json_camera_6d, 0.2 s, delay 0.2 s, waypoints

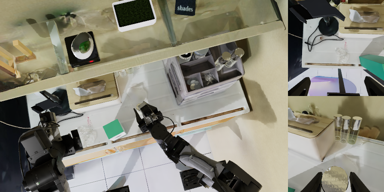R -14 47 1017, -54 -68 50, 82 -56 12, 45. L -272 139 826, -12 -22 97, 96 -26 6, 92. Camera 1096, 0 -22 -98
{"right": {"position": [-0.014, 0.047, 1.017], "rotation": [-0.198, -0.468, -0.861, 0.821, -0.559, 0.115], "gripper": 0.045}, "left": {"position": [-0.272, 0.139, 0.826], "rotation": [-0.241, -0.938, -0.248, 0.963, -0.264, 0.063], "gripper": 0.092}}

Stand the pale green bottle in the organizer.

{"right": {"position": [-0.013, 0.049, 1.019], "rotation": [-0.203, -0.471, -0.859, 0.819, -0.562, 0.114], "gripper": 0.047}, "left": {"position": [-0.272, 0.138, 0.826], "rotation": [-0.241, -0.938, -0.248, 0.963, -0.263, 0.062], "gripper": 0.092}}
